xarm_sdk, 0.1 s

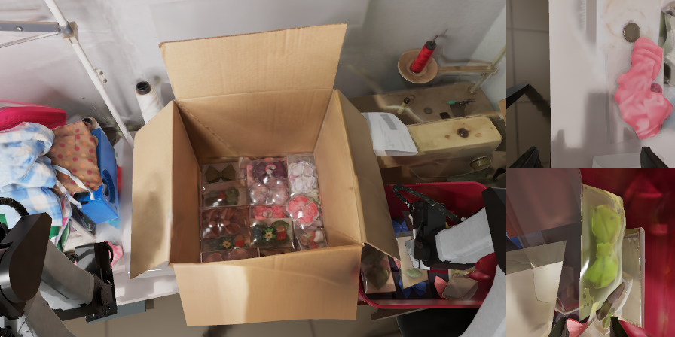R 281 -422 87, 23 -53 -82, 11 -82 56, 33. L 186 405 81, 18 38 -91, 94 21 28, 75. Camera 57 29 965, 46 1 -89, 0 -100 -1
right.set_servo_cartesian([281.0, -421.8, 86.6, 145.7, -7.2, 12.7])
right.set_gripper_position(297)
left.set_servo_cartesian([185.7, 405.2, 80.8, 162.9, -18.6, 108.3])
left.set_gripper_position(682)

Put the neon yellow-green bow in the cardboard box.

right.set_servo_cartesian([283.0, -427.3, 81.5, 145.7, -6.8, 11.8])
right.set_gripper_position(289)
left.set_servo_cartesian([185.7, 405.2, 80.8, 163.0, -18.6, 108.3])
left.set_gripper_position(693)
